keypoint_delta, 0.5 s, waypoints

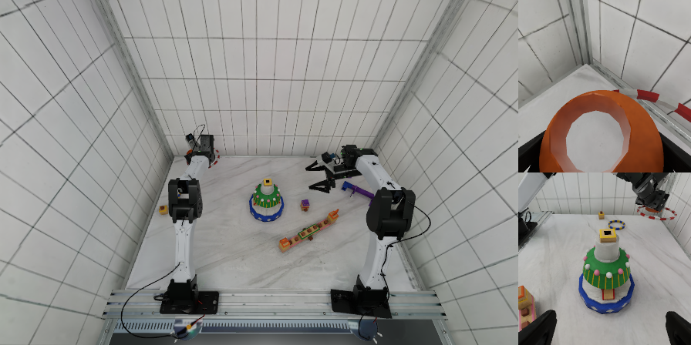R 212 664 538, -94 33 2, 1 -1 100, 92. L -328 764 765, -58 55 61, 72 -1 69, 79. Camera 893, 0 76 65, 100 0 0

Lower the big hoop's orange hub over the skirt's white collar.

R503499500499496492498502501 L558436470526505488567504571
